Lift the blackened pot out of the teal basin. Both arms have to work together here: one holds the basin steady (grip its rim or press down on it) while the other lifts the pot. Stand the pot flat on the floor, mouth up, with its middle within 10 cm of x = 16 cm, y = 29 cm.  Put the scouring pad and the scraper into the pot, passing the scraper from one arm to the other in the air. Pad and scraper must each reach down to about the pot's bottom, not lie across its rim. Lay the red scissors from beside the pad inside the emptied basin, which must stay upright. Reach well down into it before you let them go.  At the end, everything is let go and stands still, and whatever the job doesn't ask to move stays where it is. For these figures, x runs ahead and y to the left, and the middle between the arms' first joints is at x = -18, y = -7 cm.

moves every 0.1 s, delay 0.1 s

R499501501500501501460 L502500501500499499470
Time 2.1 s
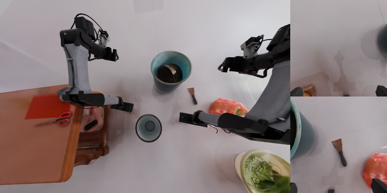C572 R606607321508589546598502480092 L432607356509588547597502477092

R498503501499502501460 L504501501500498498470
R493510506497505504477 L515503504500494494485
R489517509495509507500 L526505508500491489500
R482525514492512510500 L536506511501488485500
R479529517491514512500 L539505514502484483500
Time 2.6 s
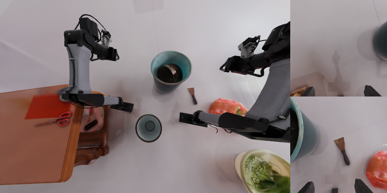C572 R602610323504591542597506476051 L439610356514588546598495481063

R478530519492515512500 L542504514502484482500
R478530518492514511500 L543502514502485482500
R478529518492513510500 L543502513502485482500
R477528519492513510500 L543503513502486482500
R475529519492512511500 L543504513501486482500
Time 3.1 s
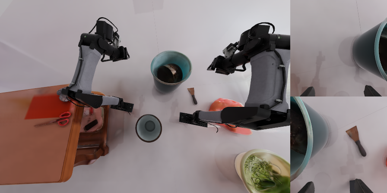C572 R593621330496595530592515463051 L457614359525585546597475493063

R474530518491512511500 L543503513501487483500
R472530517491511512500 L543502514501487483500
R470530517491510512500 L544504514501487483500
R470529514491508512500 L544505515501487483500
R471528512491507511500 L544505514501487483500
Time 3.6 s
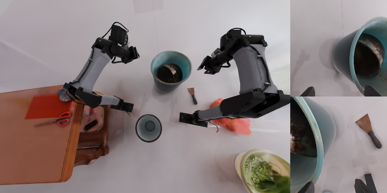C572 R584632337489598519585519451051 L475619360536581547591458503063

R476524507492505509500 L544503515501487483500
R481520504492503507500 L544503515501487482500
R487513501495502505500 L545502515501487482500
R490508499496501504500 L545502514501487482500
R492504498497501503500 L546502514501487482500
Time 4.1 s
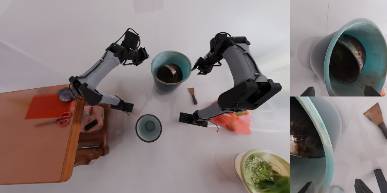C572 R580638340484598514582520446051 L493623361545575549581443514063

R492504497497501503500 L545502513501487481500
R492504497497500503500 L545503513501487481500
R492504497497500503500 L545503513501487481500
R494504497497500503500 L545502512501487480500
R496503497 L545503511501487480500
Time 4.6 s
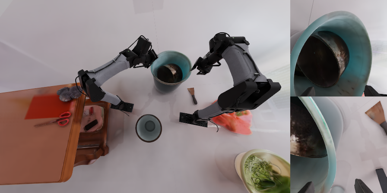C572 R578639340483598513581522446051 L510629362552568552567430524063

R498502497 L544504510501486479500
R499501497 L543505509501486479500
R500501498 L540508507501487479500
R500501498 L537510505502487479500
R500501498 L529513502501489482500
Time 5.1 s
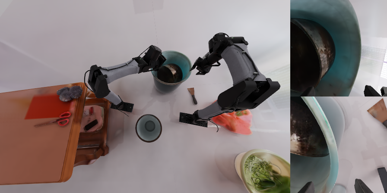C572 R578639340482597512581522446051 L526637361558559556550420533063

L522513500501491485500
L515510500502493487500
L510502503503494490500
L507501502502495493500
L505501501502497495500
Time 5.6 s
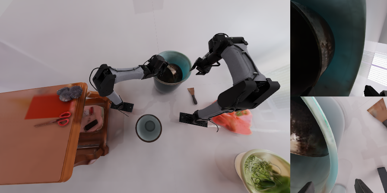C572 R578639340482598512581522445051 L531644359560554559540416537063

L503505499501498497500
L502508498
L503507499501498499500
L503507499
L503507499501498499500
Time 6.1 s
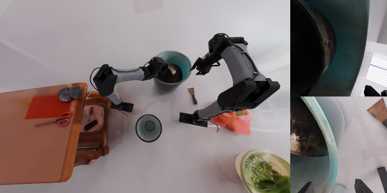C572 R578639340482598512581522445051 L531647357561554558539416537063

L502508499500498500500
L502505501
L502502502
L501501502
L501501502
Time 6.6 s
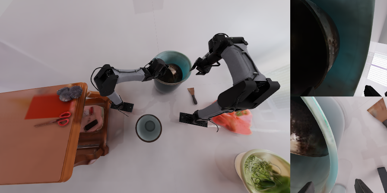C572 R578639340482598512581522445051 L531648356560555558540416538063

L501501502
L501501502
L501501502
hold
hold
hold
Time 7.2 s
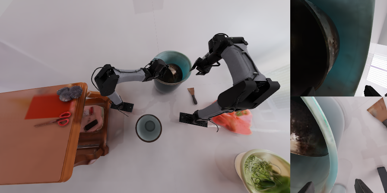C572 R578639340481598512581522445051 L532649357560554559539416538063

hold
hold
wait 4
R499509506502500499500 L508505503501500500500
R497517511504500499500 L515510506
R495526516506501499500 L524515510502500499500
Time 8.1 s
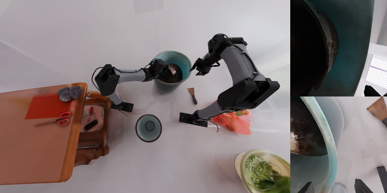C572 R577642338481598508581520445051 L533652357559555559540416538063

R495529524509502499500 L530511515503500497500
R496527524509502499500 L529502522504499493500
R497525522508502499500 L524498527505499490500
R499520517506501499500 L515502528504499492500
R500515513504501499500 L511506527502499495500
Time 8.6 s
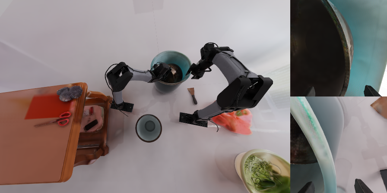C572 R574654339481598508581520445051 L539665361558556559541417538063

R501510511504501499500 L509503526501499496500
R501506512504501499500 L515497522501501496500
R501503512504501499500 L519493518502502495500
R502501512505501499500 L521491516502503495500
R502500512505501499500 L518492514502503496500
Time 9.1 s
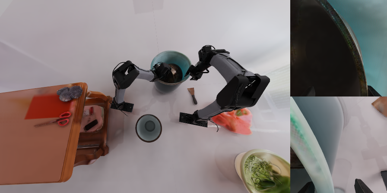C572 R574656338481598507581520445051 L542671367557556560540417539063

R502500512505501499500 L514491512501502497500
R502500511505501499500 L513491511501502497500
R502500510504501499500 L513491511501502497500
R502500507 L513493511501502498500
R502501504 L513495511501502498500
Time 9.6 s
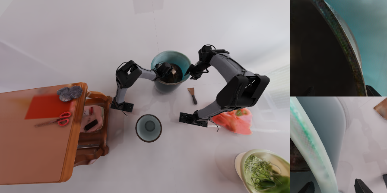C572 R574656341481598511581522446051 L545672369557555561539417539063

R501501502 L511494510501502498500
L509493508
L507491507501502498500
R501500499499500500460 L507489507501502498500
R501500499500500500460 L507489507501502498500
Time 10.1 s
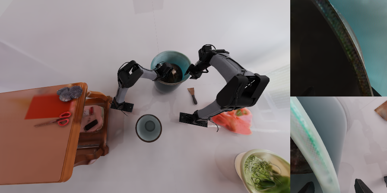C572 R574657342481597512581522446032 L546673369557555560539417539063

R501500499500500500477 L507489507501502498500
L505492506
L501498503
L500502500
L499504499500501502460
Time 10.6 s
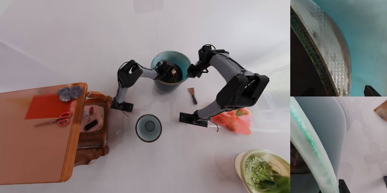C572 R574657342481598512581522446012 L548669372560553561537415538063

L500504499500501502460
L499503499500500501460
L499502499500500501477
L497507496497500501487
L496506496499500503494
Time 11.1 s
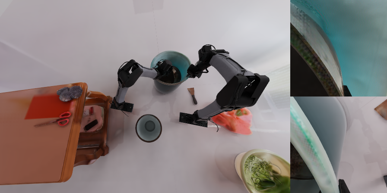C572 R574657341481598511581522446012 L549669372561552560536414537007

L495507497499499503495
L495507497500499503495
L494507498500499503495
L494507499499499503495
L494506499499499503495
L494506499500499503495
L494506499500499503495
L494506499499499503495
L495506499499499503495
L495506499499499503495
L496505499
L496505499
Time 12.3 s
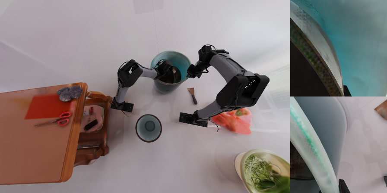C572 R574657341481597511581522446012 L548668372561551560536414537007

L496505500
L497504500
L497505499
L498505498
L498505498
L498504499
L498504499
L498504499
L498504498
L498504498
L498504498
L498504499
L498504499
L497496497498500503495
L495488496498500504495
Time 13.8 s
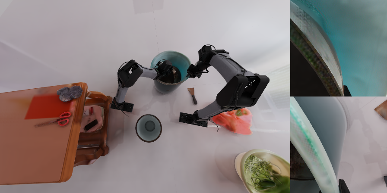C572 R574657341481597511581522446012 L548668372560552561536414537007

L495478497498500506495
L498467497498501506495
L504453499500501505495
R504499501 L507439501503500503494
R506499502499503498500 L511423504507499500494
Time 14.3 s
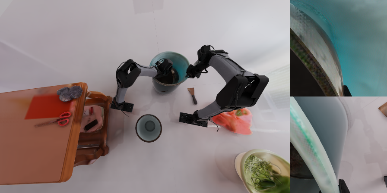C572 R571657340478597511583525450012 L543670371549564559547423543007

R510500503499505497500 L513422506509499495494
R512500504500507496500 L515423508510500491494
R513500505500507496500 L515425509510500487494
R513500505500507496500 L515426510510501487494
R513500505500507496500 L515426510510501486494
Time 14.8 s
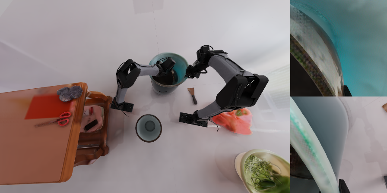C572 R570656340477597510584525452012 L543669370544568559553428545007

R513500505500507496500 L515426510510501486494
R512500505500507496500 L516426510510501486494
R512500505500507496500 L516426509510501486494
R512500505500507496500 L516426509510501486494
R512500505500507496500 L516426509510501486494
R512500505500506496500 L516426510510501486494
R511500505500505496500 L516426510510501486494
R511500504500505496506 L516426510510501486494
R500500500500500500500 L500500500500500500494
hold
L500497500
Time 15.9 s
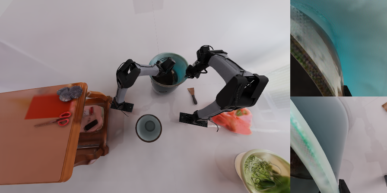C572 R570657340477597510583525451012 L543669370544568559553428545007

L501496501
L501496500
L507494504502501498494
L512492508503501496494
R503500501 L516490511504500495494
R506500502500502499500 L521488514505501494494
R507500503500502498500 L524481516505501493494
R509500504500503497500 L526475518506501491494
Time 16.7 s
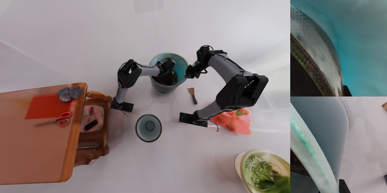C572 R570657340477597510583525450012 L544671370542570558554429545007

R511500505500503497500 L528469519507501489494
R513500506500504497500 L529464520509500487494
R513500506500504497500 L528463519509500487494
R514500507500504496500 L529459520510500486494
R514500507500504496500 L529456520510500485494
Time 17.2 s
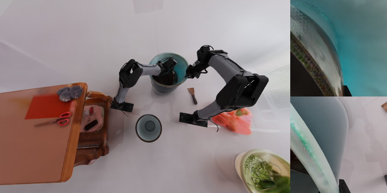C572 R570657340477597510583525450013 L545672371541571557555430546007

R514500507500504496500 L529453520510500485494
R514500507500504496500 L529453520510500485494
R514500507500504496500 L529451520510500484494
R514500507500504496500 L530448521511500483494
R514500507500504496500 L530446521511500483494
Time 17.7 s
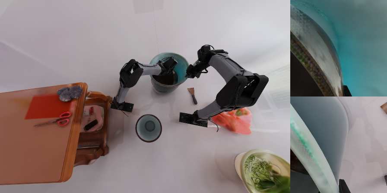C572 R571656341477597510582525449013 L546672371541571557556431546007

R513500507500504496500 L530444521512500482494
R513500507500504496500 L530444521512500482494
R513500507500503496500 L530445521512500482494
R513500507500503496500 L529445521512500482494
R513500507500503496500 L529445521512500482494
R513500506500503496500 L529445521511500482494
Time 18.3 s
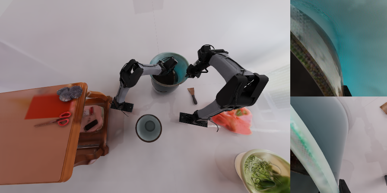C572 R571656341477597510582525449013 L546672371541571557556431546007

R513500506500503496500 L529445521512500482494
R512500506501503496500 L528447520511500483494
R510500505500503496500 L526449519511500483494
R507500504500502497500 L524454517510500484494
R503500502 L519462515509499486494
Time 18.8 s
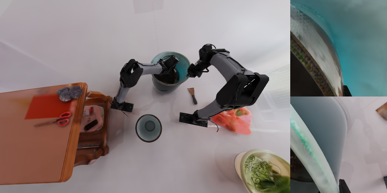C572 R575657343481597511581522446013 L549667373544568559554428543007

L515469512507499487494
R497499499 L514472511507499488494
R496499498 L513473510507499488494
R496499498 L513474510506499489494
R496499498 L513475509506499489494
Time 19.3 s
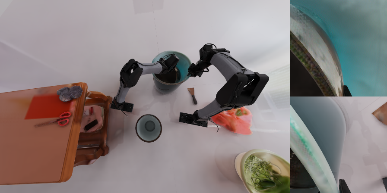C572 R576657343483598512581521445013 L550665374545566560553426542007

R495499498 L512476508506499490494
R495499497 L511478507505499491494
R495499497500498502500 L511480505504500491494
R495499498 L511482503503501492494
R495499497 L510484501503501493494
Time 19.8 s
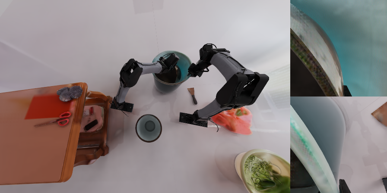C572 R576657343483598512581521445013 L551662377547562563549423540007

R495499497 L508487499502501495494
R495499498 L506491498501501496494
R495499498 L504493497
R495499498 L503495497
R496499498 L502496497
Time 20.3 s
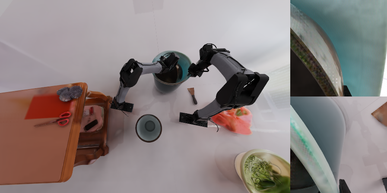C572 R576657343483598512581521445013 L552661378549559564546420539007

R496499498 L501496498
R496499498 L501496499
R496499499 L501496499
R496499499 L501496498
R496499499 L501496499
R496499499 L501497499
R497500499 L500497499
R498500499 L500497499
R498500499 L500497500
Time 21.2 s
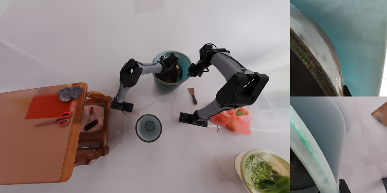C572 R576657343483598512581521445013 L552660377550559564546420539007

R498500498
R498500498
R499500498 L499502500
R499500498 L500502500
L500502500
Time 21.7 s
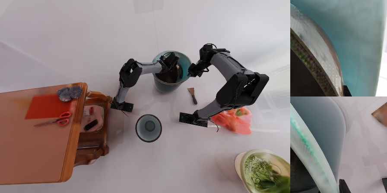C572 R576657343483598512581521446013 L552659377550559564545420539007

L500502500
L499502500
L500502500
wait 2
L499495499499500502494
L498488498
L498481498498500503494
L497476497498499503494
L496471496498499502494
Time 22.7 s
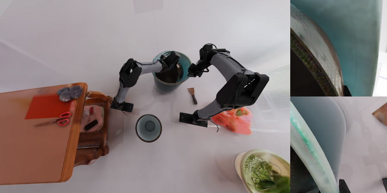C572 R576657343482598512581522446013 L553656378549559563546420539007

L495470496
L495472495
L495475495498498503494
L495477494498498503494
L494478494499498503494
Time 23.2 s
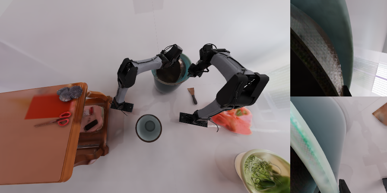C572 R576657343482598512581522446013 L554643378550558564543419539007

L492473494499498504494
L491467494500497504494
L489461496501497504494
L487457497501496504494
L485456498501496504494
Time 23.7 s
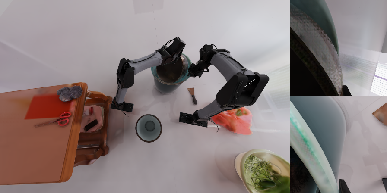C572 R576657343482598512581522446013 L554630377551557564543419539007

L483457498502496505494
L480461498501497506494
L478465498501497507494
L475466497501498508494
L474468496502499509494
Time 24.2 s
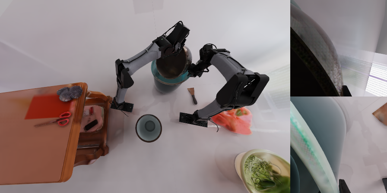C572 R576657343482598512581522446013 L551611376551554567541417537007

L473470495502501509494
L470472496502502510494
L465475495502503512494
L462476494502504513494
L460479492501506514494
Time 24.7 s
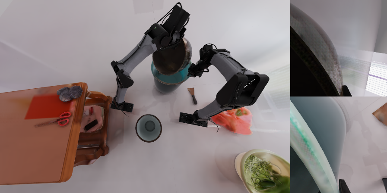C572 R576657343482598512581522446013 L543595375551553568543416533007

L459481489501508514494
L458485488501509514494
L457489487500510515494
R500500500500500500533 L457494488500511516494
R500500500500500500533 L458498489500512516494
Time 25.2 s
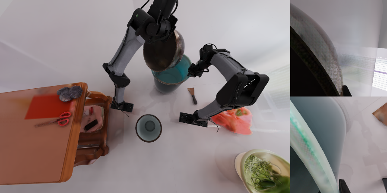C572 R576657343482598512581522446026 L528581372552554566551418526007

R500499500500500500519 L458509492499513518494
L459517493498514519494
R502489495498499499500 L462532497496513521494
R504479489496499500500 L466546500494512523494
R507466483495498500500 L471557502492512524494
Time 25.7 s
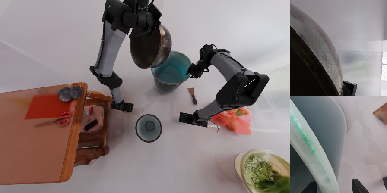C572 R575656342482598511581521445044 L509577369552558563562424519007

R509457480495496500500 L474562503491512524494
R515454481499492499500 L475563504491511523494
R519456483502488498500 L474561504491511522494
R526471480503484497512 L475559504492511520494
R532484477502480495512 L475557504493511519494
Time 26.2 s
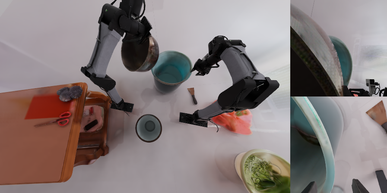C572 R582641340482597513584522450050 L498592371544572554577439519007

R534501474500480495506 L476559504493511519494
R533514473498480494500 L477559504493510518494
R530528477498481493500 L478561505493510518494
R529534486500481491500 L478562505493510518494
R528537495503482490500 L478564503492510517494
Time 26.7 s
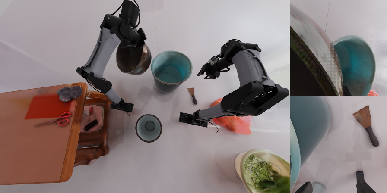C572 R593646330483598508591519464056 L488606372536580548585451517007

R529537501505483489500 L478564502491510517494
R527538502505484489500 L478565500491509517494
R527539502505484489500 L478565499491509517494
R525541502504484490500 L478567498491509517494
R524543502503485490500 L477567497490509517494
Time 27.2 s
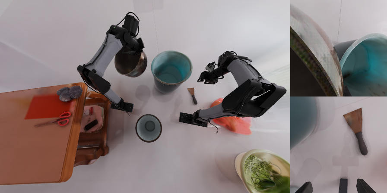C572 R600661327487599509597514479056 L483623375530585543591461514007

R523545502501485490500 L477568496490508517494
R522549501500485490500 L476569495490508517494
R522552499499486491500 L476572494489508517494
R522552497499486491500 L475575493488507518494
R522551497499486491500 L475577492488507518494
